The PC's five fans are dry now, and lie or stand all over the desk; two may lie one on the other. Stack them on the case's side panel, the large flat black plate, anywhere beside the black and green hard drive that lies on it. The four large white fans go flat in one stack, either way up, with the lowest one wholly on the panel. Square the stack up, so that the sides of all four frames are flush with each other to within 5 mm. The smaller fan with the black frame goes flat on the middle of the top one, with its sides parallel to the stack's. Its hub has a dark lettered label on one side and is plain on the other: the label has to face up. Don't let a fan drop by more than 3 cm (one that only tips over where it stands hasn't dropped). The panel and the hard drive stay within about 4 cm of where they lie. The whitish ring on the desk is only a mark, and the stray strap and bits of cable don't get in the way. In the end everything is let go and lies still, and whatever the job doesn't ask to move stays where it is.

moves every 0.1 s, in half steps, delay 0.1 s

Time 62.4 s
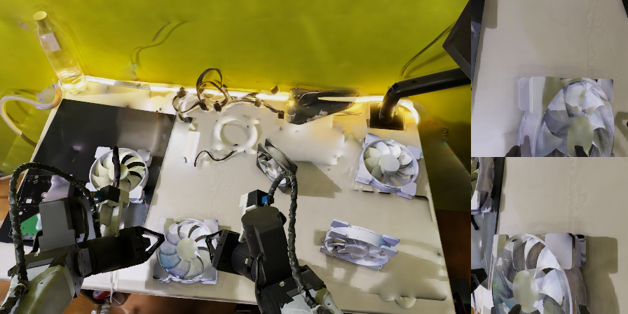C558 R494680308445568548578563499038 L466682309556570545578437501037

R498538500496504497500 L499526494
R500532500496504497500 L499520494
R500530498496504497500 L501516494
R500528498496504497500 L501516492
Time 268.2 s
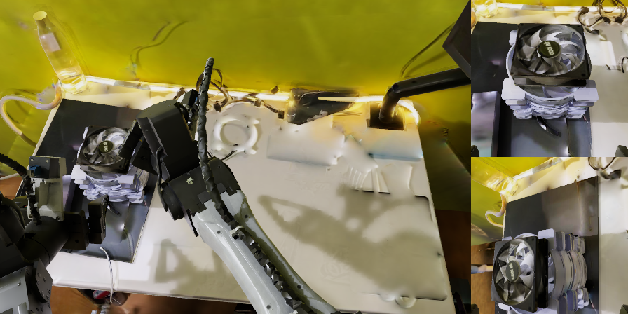C558 R467647342457563564579561492093 L436649319505556583600498495092

R498492500 L493498505
L493496505
L493496505
L493496505
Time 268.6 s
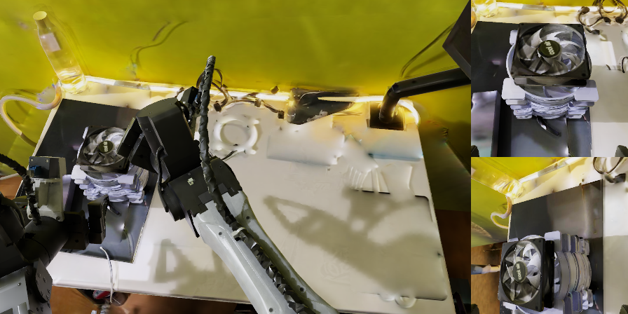C558 R467645342456562565578562493093 L436649319505556583600498495092

L493496505
L493496505
L493496505
L493496505
L493496505
L495494505
L494496503
L496498502
hold
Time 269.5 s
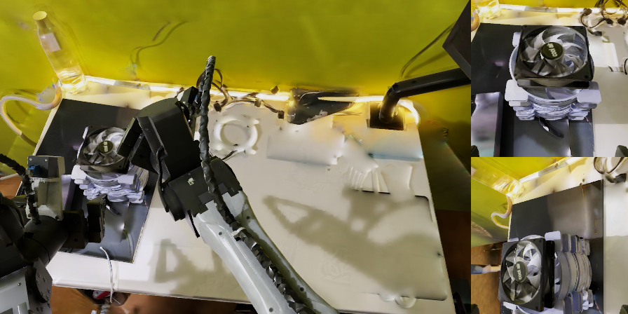C558 R467645342456562565578562493093 L435649319504555583600499496092

hold
L484522514496500500500
L467544526494500501500
L456564536490502501500
L467544528494504503500
L474530531503506506500
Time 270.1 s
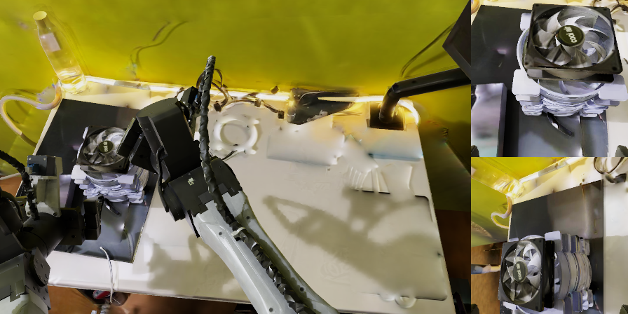C558 R467645342456562565578562494093 L430658321504562579600496498092

L478520533507508507500
L476528535505506505500
L480528531502506504500
L487522528505506505500
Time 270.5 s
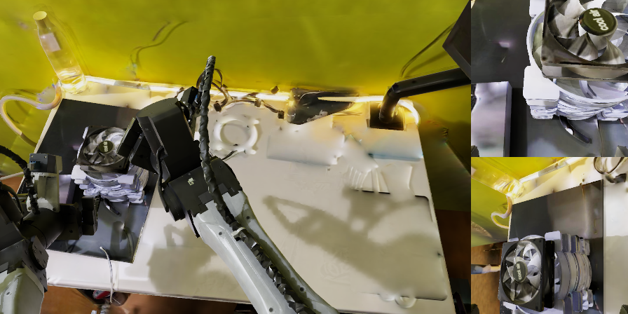C558 R467645342456562565578562494093 L427665325504564577600497498092

L491510525507506505500
L497510523506506503500
L500510520504504503500
L502506520504504503500
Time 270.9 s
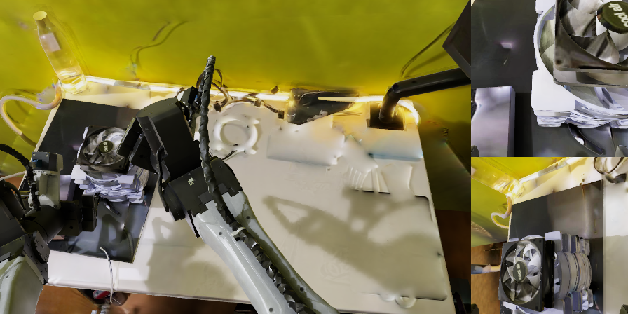C558 R467645342456562565578562494093 L425668329503563578600498497092

L504500520
L500498518
L500498516
L498496516
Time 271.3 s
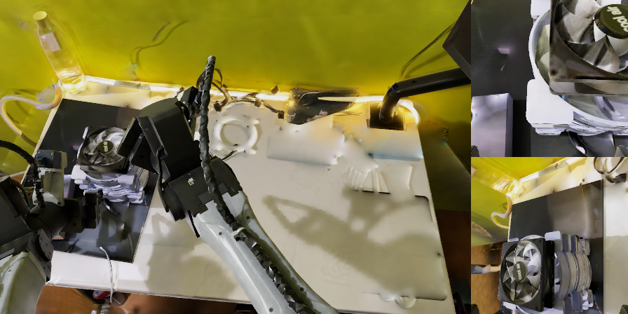C558 R467645342456562565578562494093 L425669331504562578600499496092

L498494514
L497492512
L497490510
L497490510
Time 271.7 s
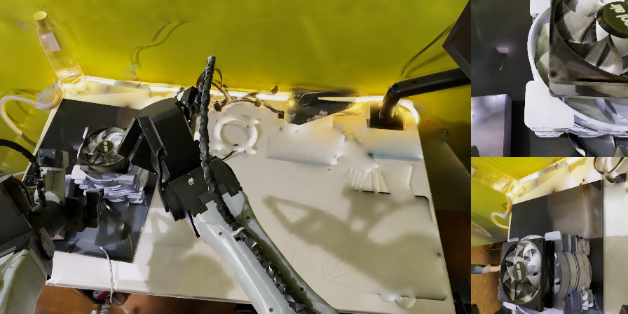C558 R467645342456562565578562494093 L425670331504562578600499496092

L497490510
L497490510
L497490510
L497490510
L497490510
L497490510
L497490508
L499492506
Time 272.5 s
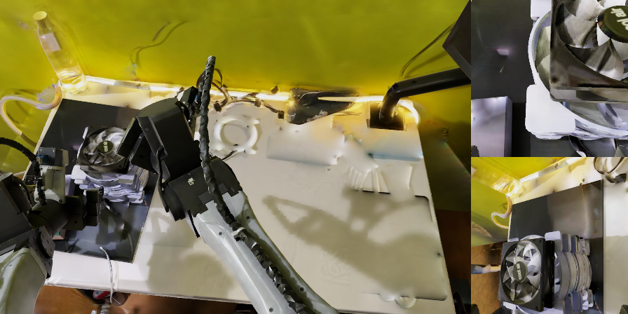C558 R467645342456562565578562494093 L425669332504562578600499496092

L500496502
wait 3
L500498504
L501498508
L499498510
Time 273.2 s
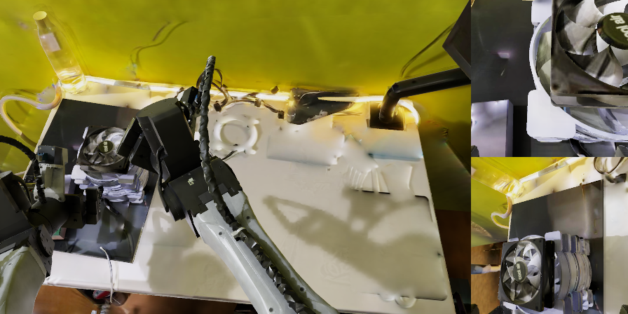C558 R467645342456562565578562494093 L425668333504562579600499496092

L499498510
L497498506
L499498504
L496496502
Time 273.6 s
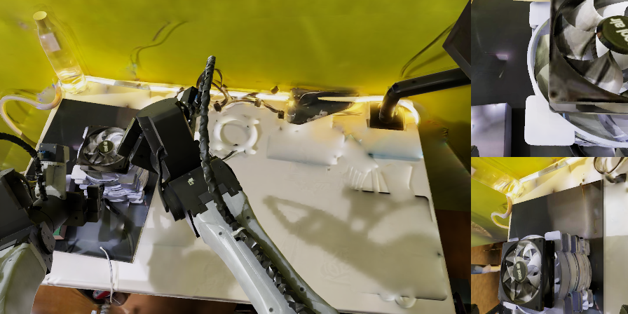C558 R467645342456562565578562494093 L425669334504562578600499496092

L498496502
L498496502
L498496502
L498496502
L499496504
L498496502
L498496502
L496496502
L498496502
L498496502
L498496502
L498496502
L498496502
L498496502
L498496502
L498496502
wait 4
L500496480
L499492460
L521460439502502498500
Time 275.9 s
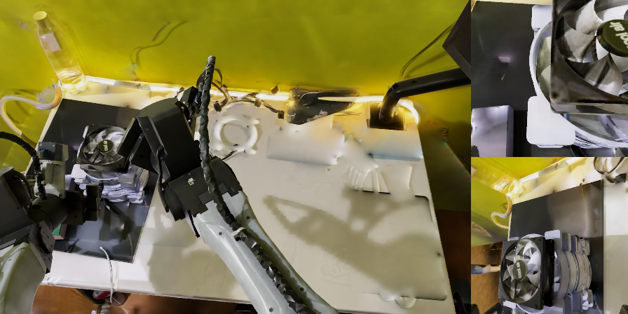C558 R467645342456562565578562494093 L425667334503561579600500496092

L549440423503504496500
L574430416501508494500
L582430415499506490500
L563470438490504485500
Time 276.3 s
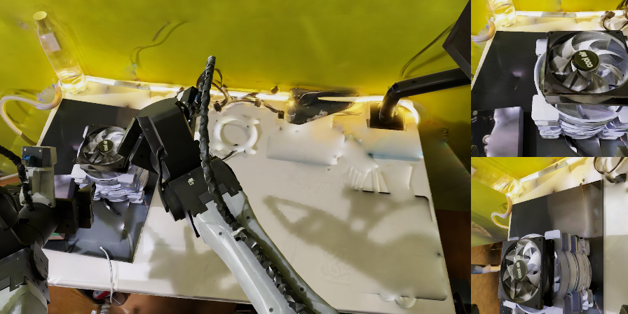C558 R467645342456562565578562494093 L428651325500552586600505497092

L537506459484502486500
L515538476480500486500
L510542483480500488500
L508530487487500492500
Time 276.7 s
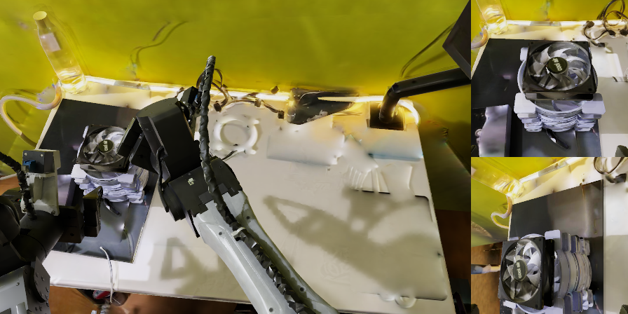C558 R467645342456562565578562494093 L434645321503551586600503495092

L507522489491500495500
L507520489491500495500
L507518491491500495500
L507518491491500495500
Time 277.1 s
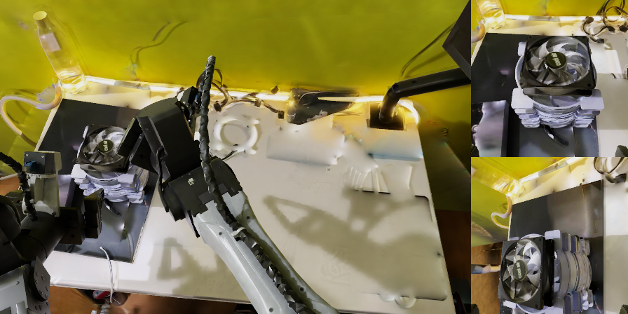C558 R467645342456562565578562494093 L434646320503553585600501496092

L505518491494500497500
L503516492494500497500
L503516492494500497500
L503516492494500497500
L505516491494500497500
L505516491494500497500
L505516493494500497500
L503514494494500499500
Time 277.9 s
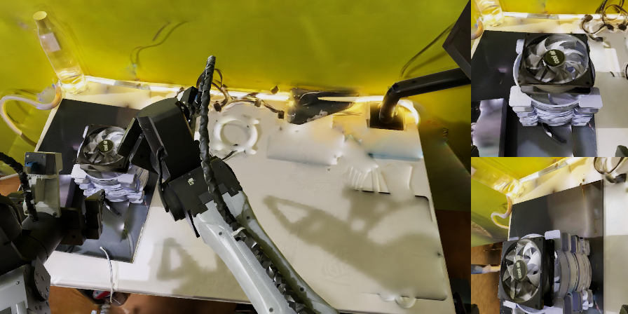C558 R467645342456562565578562494093 L435647320504553584600501495092

L503514494
L503514494
L503514494
L503514494
L503512494
L503512494
L503512494
L503512494
L503512494
L503510496
L501508496
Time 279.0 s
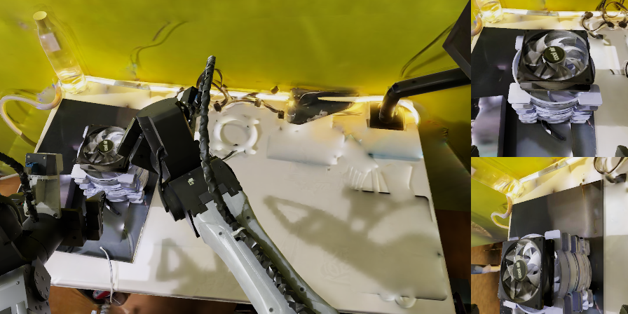C558 R467645342456562565578562494093 L435648319504555584600500496092

L502506498
L500506498
L500506498
L500504498
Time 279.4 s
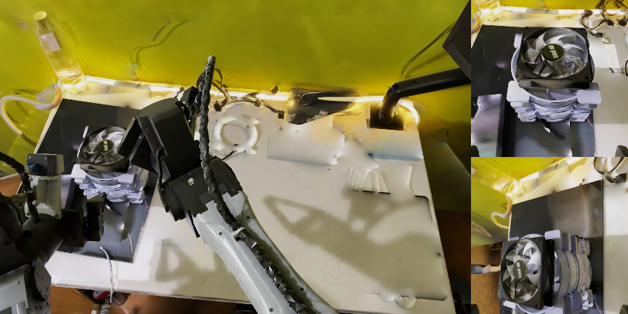C558 R467645342456562565578562494093 L435648319504555583600500496092

L500504498
L500506498
L500504498
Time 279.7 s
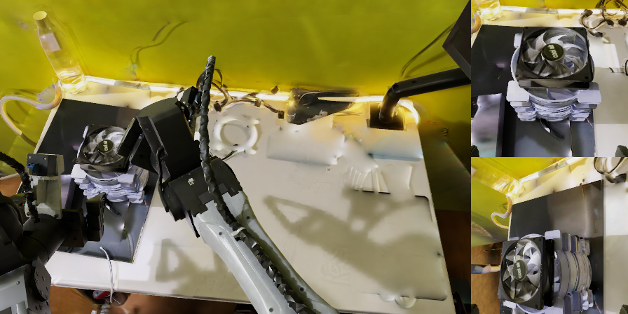C558 R467645342456562565578562494093 L435648319504555583600500496092

done
